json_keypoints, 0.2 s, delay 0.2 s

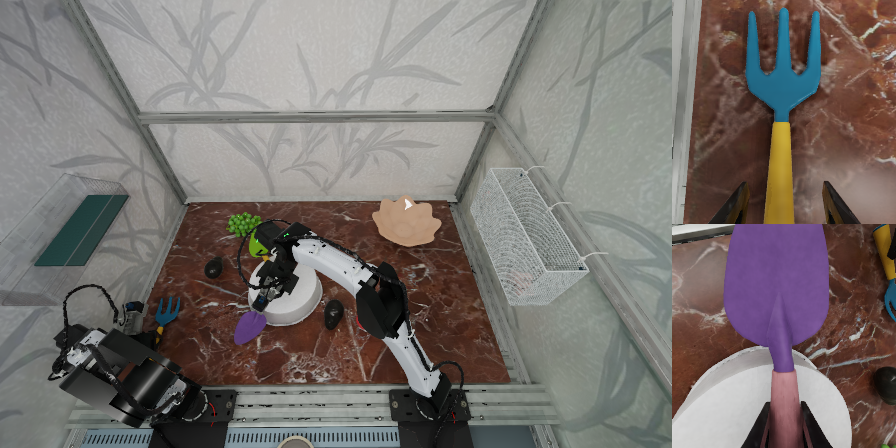R 245 127 136, -24 45 -86, 37 86 35, 21. L 156 464 44, 50 1 -87, 8 -100 3, 51. Camera -126 -63 886, 64 0 -76, 0 -100 0
{"right": {"points": [273.3, 73.4, 240.0, 237.4, 109.5, 129.4, 252.3, 144.7, 143.6]}, "left": {"points": [96.3, 463.3, 148.3, 158.5, 429.0, 45.2, 153.2, 499.9, 42.9]}}

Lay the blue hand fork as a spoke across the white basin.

{"right": {"points": [272.9, 77.7, 223.5, 239.7, 116.9, 114.1, 250.4, 142.3, 123.9]}, "left": {"points": [100.7, 469.4, 130.1, 162.5, 432.9, 27.8, 159.5, 503.0, 25.1]}}
